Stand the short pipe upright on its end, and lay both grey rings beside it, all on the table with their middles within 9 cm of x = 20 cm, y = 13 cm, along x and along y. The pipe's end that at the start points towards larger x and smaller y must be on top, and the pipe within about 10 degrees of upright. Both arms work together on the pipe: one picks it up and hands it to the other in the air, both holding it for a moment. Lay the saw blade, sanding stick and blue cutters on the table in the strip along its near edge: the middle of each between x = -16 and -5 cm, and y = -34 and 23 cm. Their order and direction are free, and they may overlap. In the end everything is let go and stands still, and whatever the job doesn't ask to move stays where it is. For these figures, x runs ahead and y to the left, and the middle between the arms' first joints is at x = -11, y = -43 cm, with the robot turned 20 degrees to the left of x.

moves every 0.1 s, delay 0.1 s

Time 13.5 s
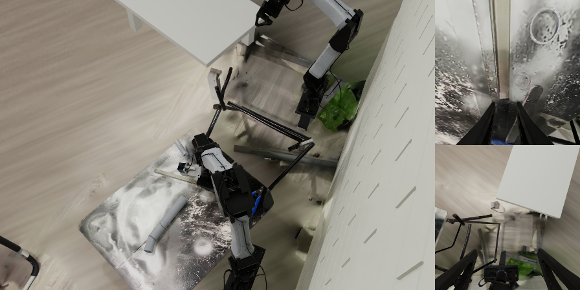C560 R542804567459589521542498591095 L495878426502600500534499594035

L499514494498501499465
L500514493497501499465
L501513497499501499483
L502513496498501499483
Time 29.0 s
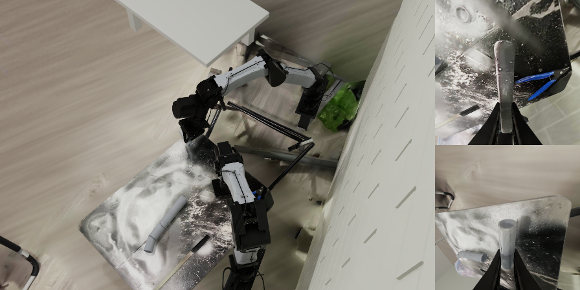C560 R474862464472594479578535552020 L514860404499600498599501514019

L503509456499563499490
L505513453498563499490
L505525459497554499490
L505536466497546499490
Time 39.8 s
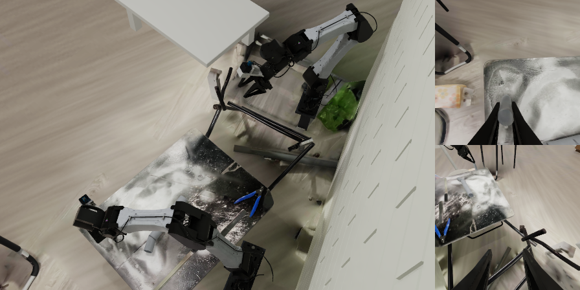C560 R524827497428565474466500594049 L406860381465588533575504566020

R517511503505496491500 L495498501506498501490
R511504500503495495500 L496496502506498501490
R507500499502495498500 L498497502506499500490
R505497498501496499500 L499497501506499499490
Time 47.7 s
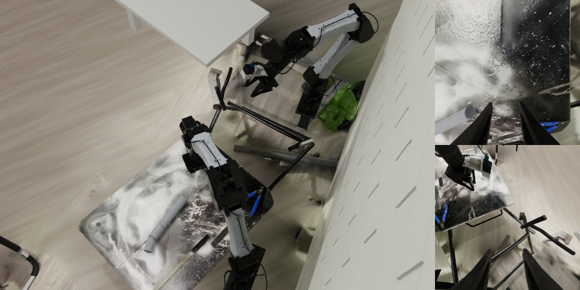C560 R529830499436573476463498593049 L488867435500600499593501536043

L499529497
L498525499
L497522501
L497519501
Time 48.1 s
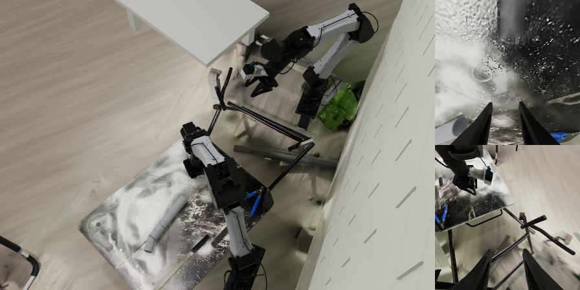C560 R529830499436573476463498593049 L489875434500600497593501537043

L498517500
L498515499
L498514498
L499514497499499499460
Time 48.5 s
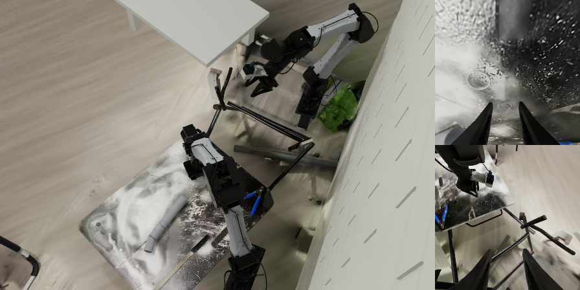C560 R529830499436573476463498593049 L488878434500600498593501537043

L499514497498499499460
L500514496498499498477
L500513496498499498481
L500513496498499498481
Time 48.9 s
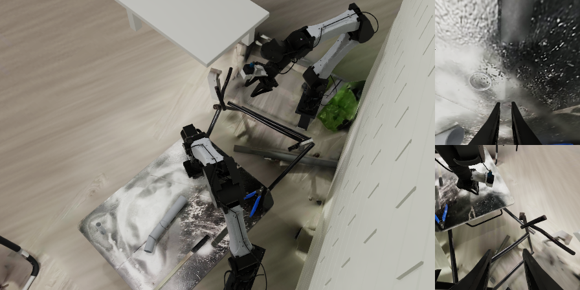C560 R529830499436573476463498593049 L488878434499600498593501537019

L500513496498499499481
L500500496
L500486496
L500467496
L500449498
L500442497
L502442493
L504457489
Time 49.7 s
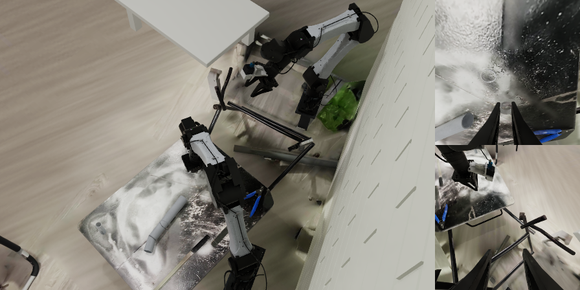C560 R529830499436573476463498593049 L487866437499600499593501537019

L504471488498499498490
L504483489498499498490
L502486492
L501486495
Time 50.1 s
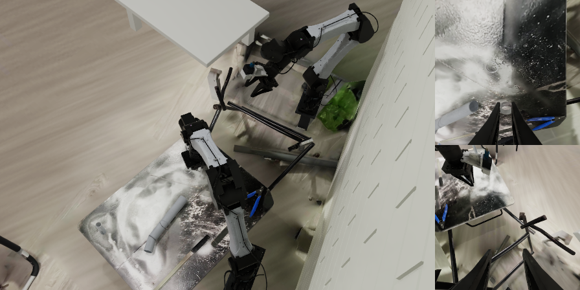C560 R529830499436573476463498593049 L488862435500600496593501537019

L500486496
L500486497
L500486497
L500486497
L500486497
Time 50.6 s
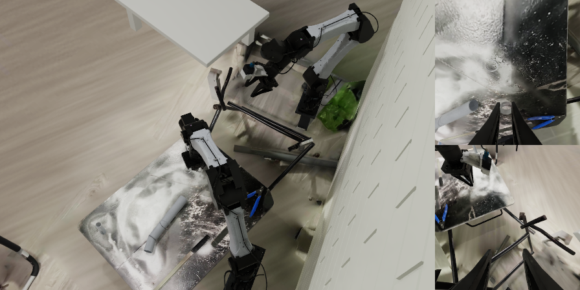C560 R529830499436573476463498593049 L488862435500600496593501537019

L499487498
L499488499
L499493500
L500498499
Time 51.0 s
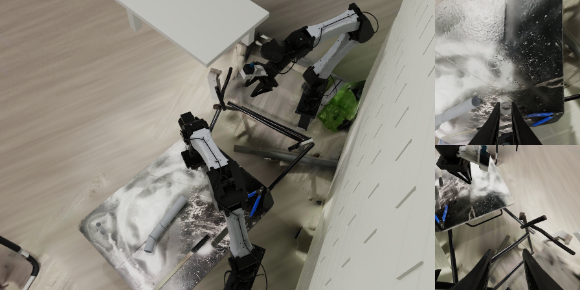C560 R529830499436573476463498593049 L488859434500600497593501537019

hold
hold
L488499491500495499490
L475499483500491499490
L457499470500485500490
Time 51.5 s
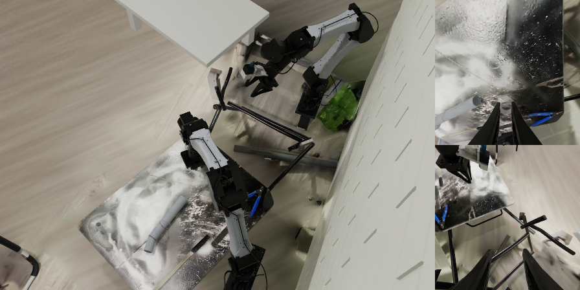C560 R529830499436573476463498593049 L484859433500600497591501541019

L447501461500482500490
L443503455499480499490
L441504456499480499490
L440504457499480499490
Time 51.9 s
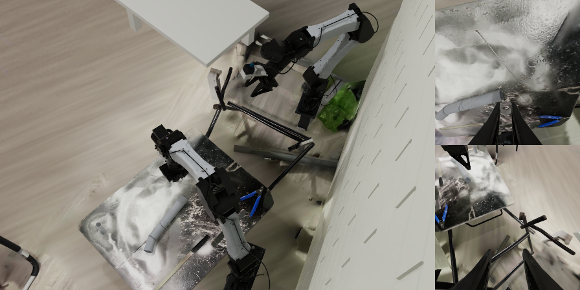C560 R529830499436573476463498593049 L464858419500600498578501562019

L440504458499481499490
L439506460499482499490
L440511459498482497490
L443521459498482496490
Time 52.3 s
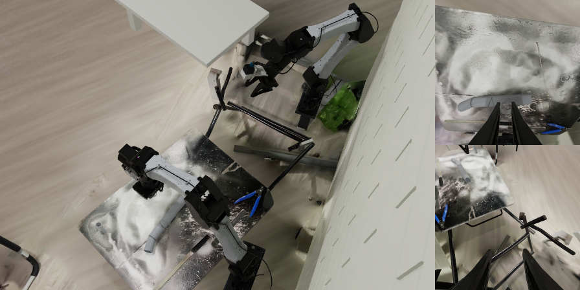C560 R529830499436573476463498593049 L445855406498600500562501578019

L444526460498482496490
L461541471498487496490
L476553483498492496490
L492554495498497496490
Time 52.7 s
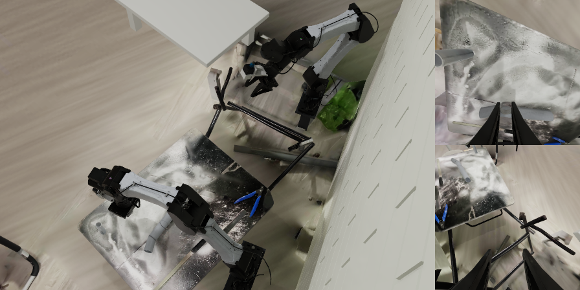C560 R529830499436573476463498593049 L426861391499600499544501590019

L498550503499500497490
L498542504
L498537504
L499534504
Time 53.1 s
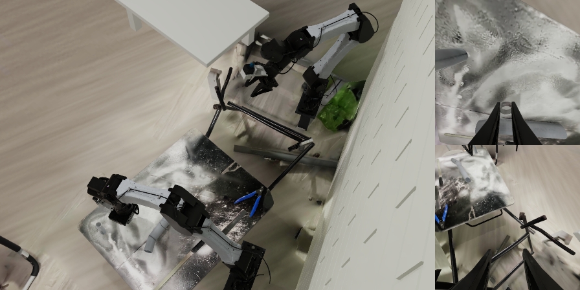C560 R529830499436573476463498593049 L426870391500600498544501590019

L500533503
L501529503499500498520
L502525503499500497520
L503521502499500497518
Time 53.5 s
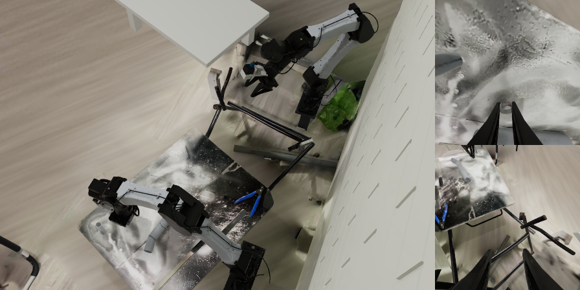C560 R529830499436573476463498593049 L425874391499600499544501590037

L504520501499501497500
L504505501499501497500
L504490501499501497500
L508468505499502497500
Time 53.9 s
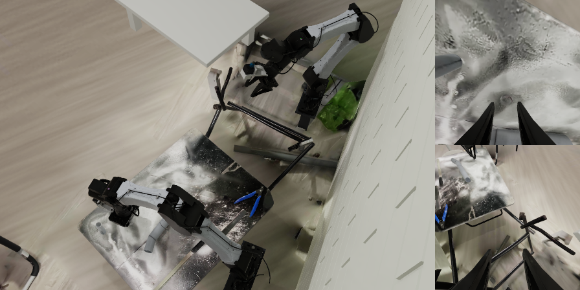C560 R529830499436573476463498593049 L425873391500600499544501590038

L510448509499503497500
L529455524499510498500
L549467538499516498500
L565487548499521497500
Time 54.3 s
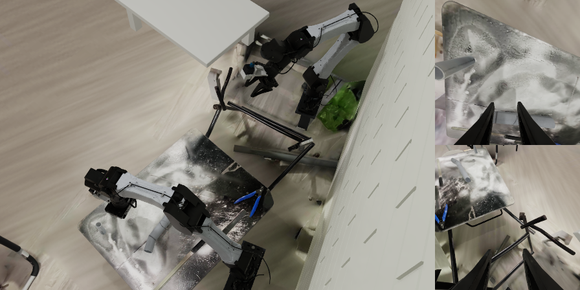C560 R529830499436573476463498593049 L428858397497600500549501587038

L567499552499522497500
L561505551500521498505
L556507551501521500505
L553505553502521501505
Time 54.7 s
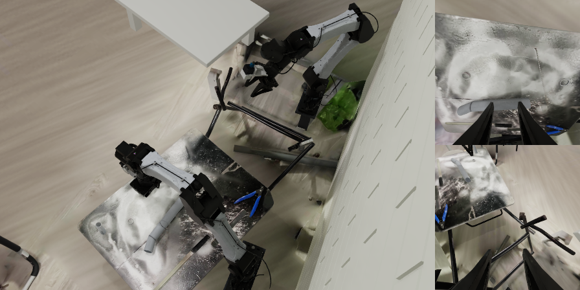C560 R529830499436573476463498593049 L450857415500600498569501572042

L554503555503521502500
L553503555504520502500
L552503554504520502500
L540512545503516502500
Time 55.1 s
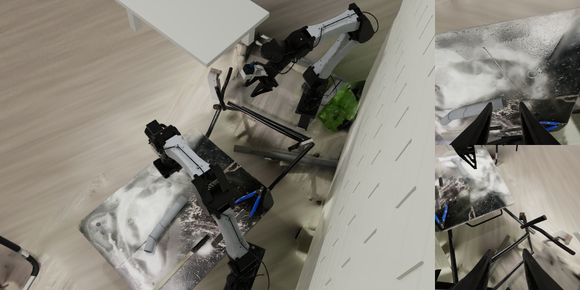C560 R529830499436573476463498593049 L466857430499600500583501556044

L529521537503512501500
L513531524501506501500
L503538513
L500535506
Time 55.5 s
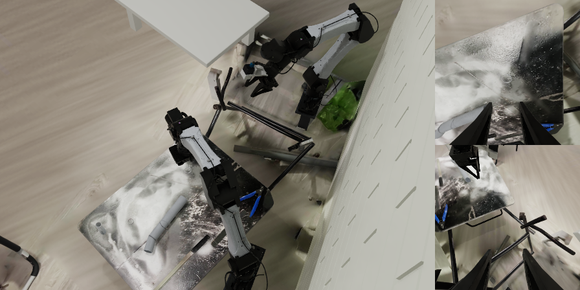C560 R529830499436573476463498593049 L476858440496600505590501544044

L501528504
L500520504
L501518503
L501518501
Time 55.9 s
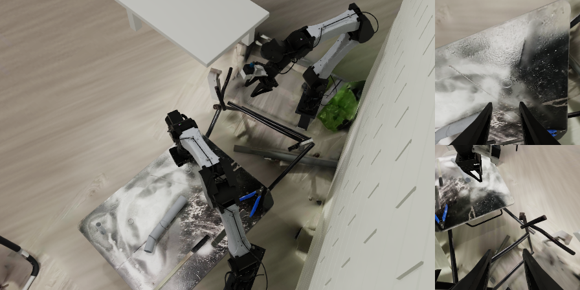C560 R529830499436573476463498593049 L476861441496600505590501544044

L502518501
L502518501
L502518501498500498500
L502518501498500498500
L502518500497500498500
L502518500497500498500
L502518500497500498500
L502518500497500498500
L502528500497500498500
L502538500497500498500
L502545500497500498500
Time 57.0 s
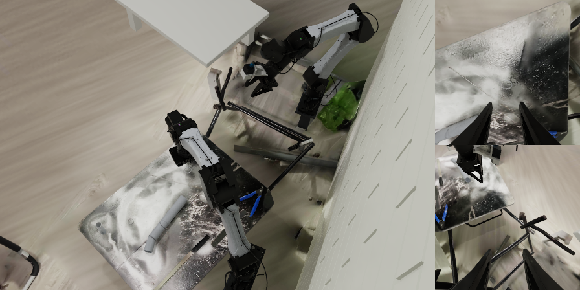C560 R529830499436573476463498593049 L476864441496600504590501544044

L502545501
L500540504
L500536505
L499532506
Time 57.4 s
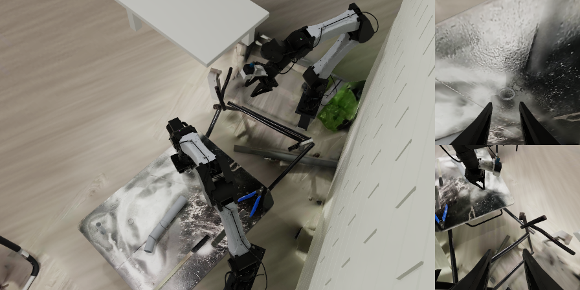C560 R529830499436573476463498593049 L476875440497600502590501544044

L499530506
L500527504
L501526503
L502520502
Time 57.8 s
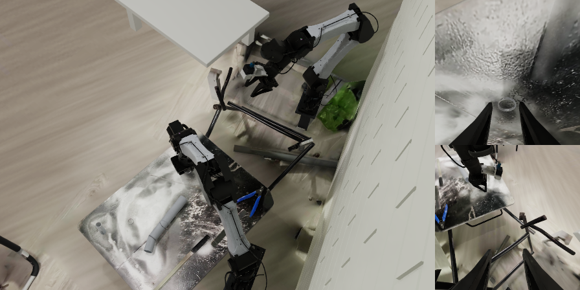C560 R529830499436573476463498593050 L476878441497600503590501544044

L502515501
L502515501499501500460
L502515501499501500460
L503515501499501499474
L503515500499501498476
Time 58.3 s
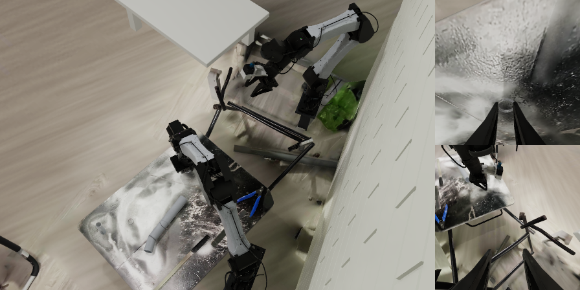C560 R529830499436573476463498593050 L475878442496600504590502545025

L503515499499501498476
L504515499499501498476
L504502499
L505489498
L505471498
L504454498
L504447498
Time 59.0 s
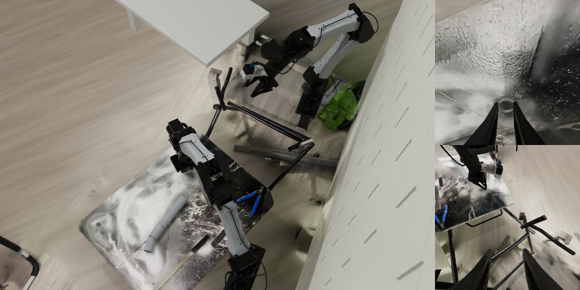C560 R529830499436573476463498593050 L476873442497600503590502545025

L505447496
L506463494
L506480494
L506493494
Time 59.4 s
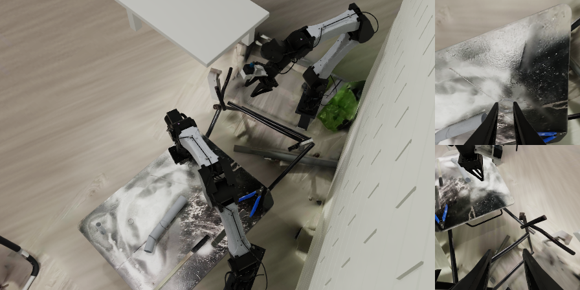C560 R529830499436573476463498593050 L476861442496600504590502545025

L504496497
L503495499
L502495501
L502495501
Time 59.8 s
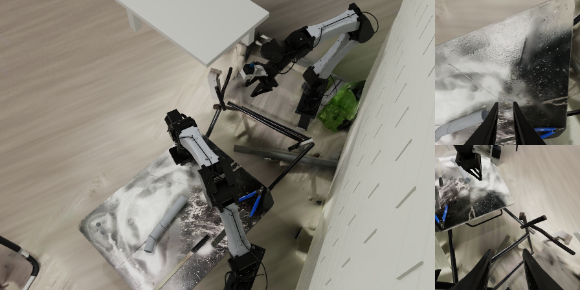C560 R529830499436573476463498593050 L476861441497600502590501545025

L502495501
L502495502
L502495502
L502495502
L502495502
L502495502
L502495502
L490495494501497500490
L478495487501494500490
L459495475501489501490
L445495466501485501490
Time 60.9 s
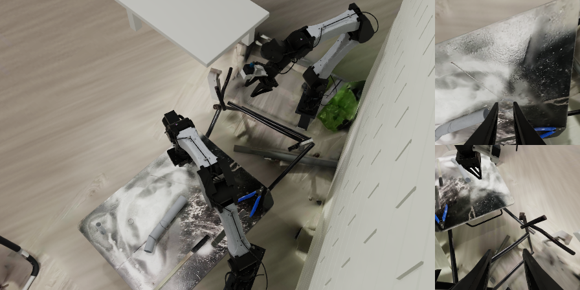C560 R529830499436573476463498593050 L473861439498600502588501548025

L439495460501483501490
L438496459501483501490
L439496461501483501490
L439497463500484501490
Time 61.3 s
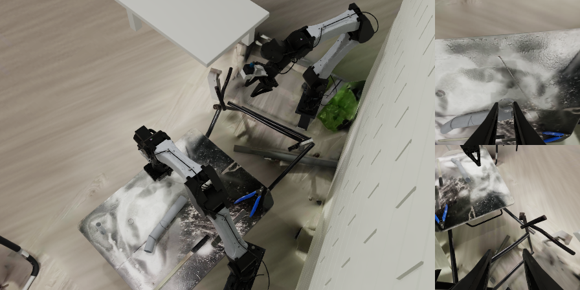C560 R529830499436573476463498593050 L450859423496600503573501568025

L440503463499484499490
L441512461497484497490
L444521459497484496490
L446525460497484496490
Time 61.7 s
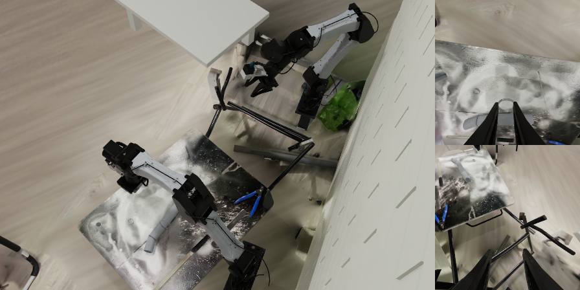C560 R529830499436573476463498593050 L430856413492600504560501580025

L460537471497489496490
L473548483497493496490
L490550493497497496490
L496546501498499497490
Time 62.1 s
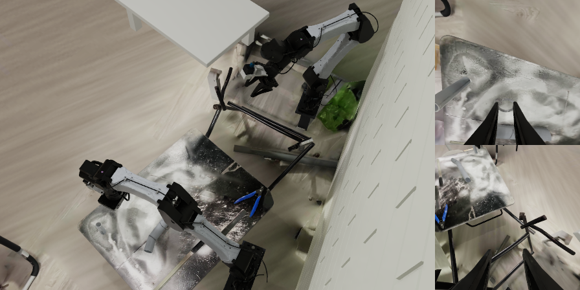C560 R529830499436573476463498593050 L416864402494600502548501588025

L498539502
L497535503
L498533502
L500533501
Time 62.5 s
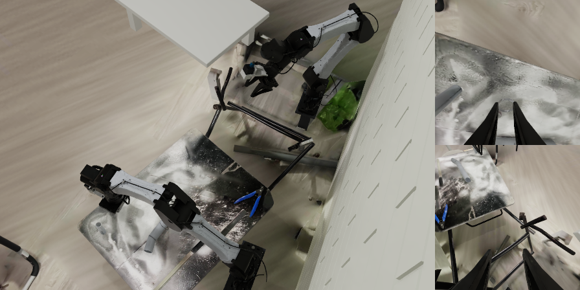C560 R529830499436573476463498593050 L415872402495600502548501588025

L500528501499500499520
L500523501499500499520
L500519501499500499518
L501517501
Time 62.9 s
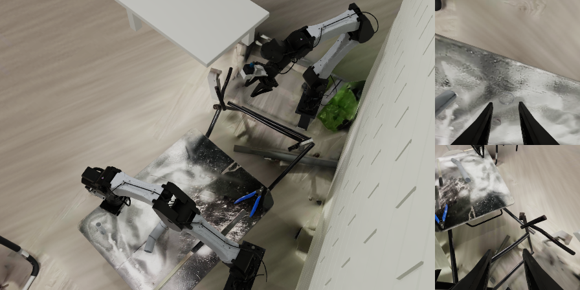C560 R529830499436573476463498593050 L415874402494600502548501588043

L503503500
L504489499498500497500
L508467496499500498500
L511449495
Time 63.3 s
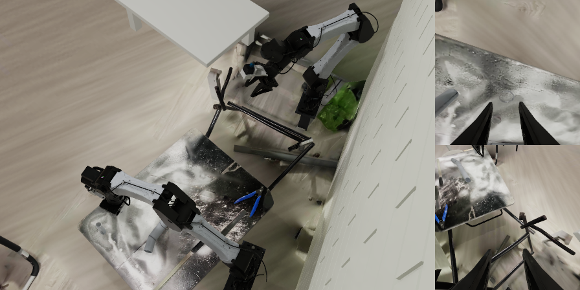C560 R529830499436573476463498593050 L415870403493600502548501588043

L526445485501499502500
L537437478502499505500
L546437472505499509500
L541440474507498513500
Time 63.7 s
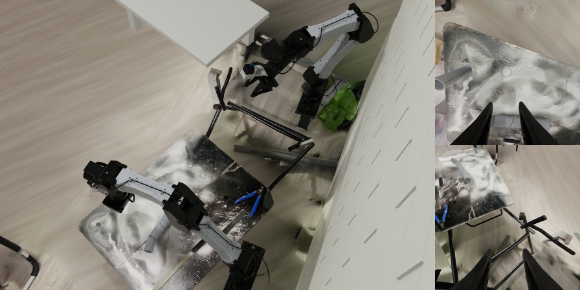C560 R529830499436573476463498593050 L426852397492600503548501588043

L532458478506498512500
L522472482505498510500
L507489491503498507500
L499500496502499504500
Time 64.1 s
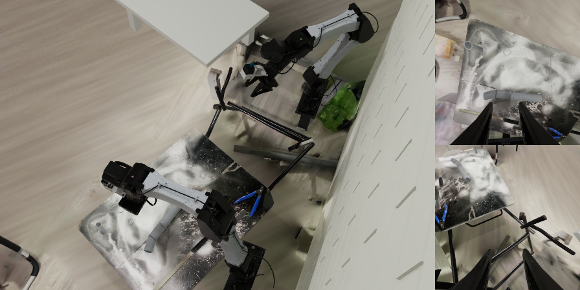C560 R529830499436573476463498593050 L438838390482598508547501588043

L494504500
L494505500
L495505500
L496504500
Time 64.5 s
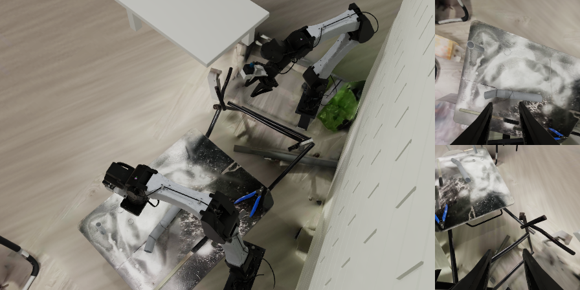C560 R529830499436573476463498593050 L437838390480598509547501588043

L496504500
L496504499
L496504500
L496504500
L496504500
L496504500
L496504500
L497504499
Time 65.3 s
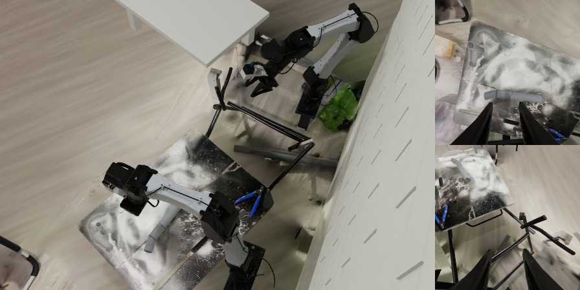C560 R529830499436573476463498593050 L437838390480598509547502588043

L498503499
hold
hold
hold
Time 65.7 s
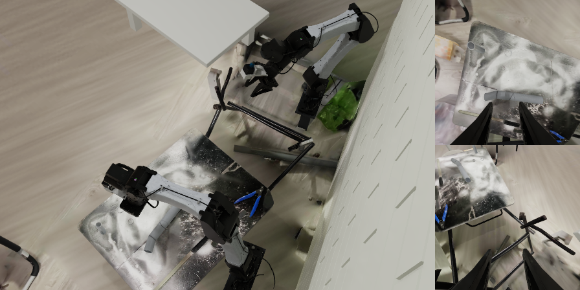C560 R529830499436573476463498593050 L436839390480597509547502588043

hold
hold
hold
hold
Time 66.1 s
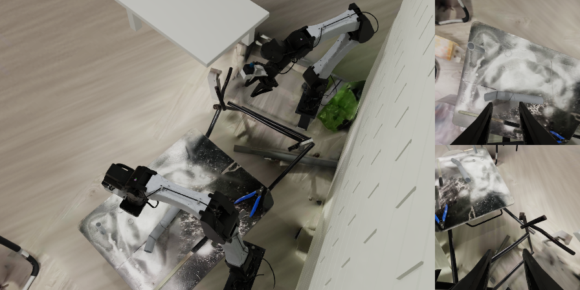C560 R529830499436573476463498593050 L436839390479597509547502588043

hold
hold
hold
hold
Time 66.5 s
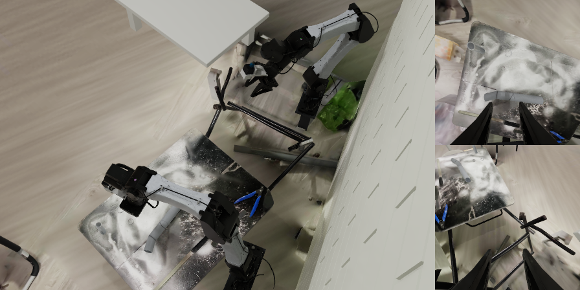C560 R529830499436573476463498593050 L436839390479597509547502588043

hold
hold
hold
hold
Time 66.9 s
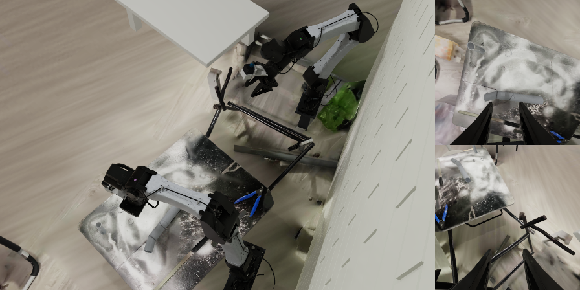C560 R529830499436573476463498593050 L436839390479597509547502588043

done
